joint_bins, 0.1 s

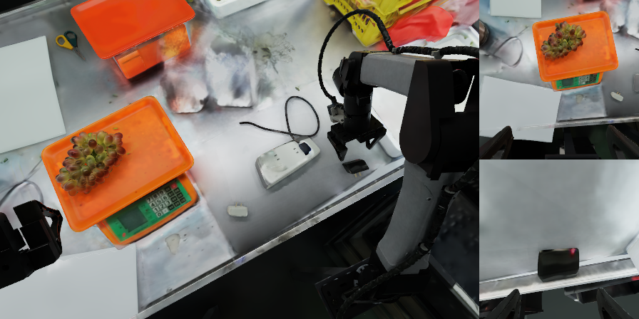R joints -21 129 84 -68 14 -14, 275 -358 64, -43 -9 -90, -4 -99 12, 76. L joints 13 76 97 -83 6 12, 274 256 393, 48 0 -88, 0 -100 0, 93. Camera 137 26 729, 33 -14 -93, -39 -92 0

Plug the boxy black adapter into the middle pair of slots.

127 128 120 135 130 125 210 128 128 128 128 128 128 255
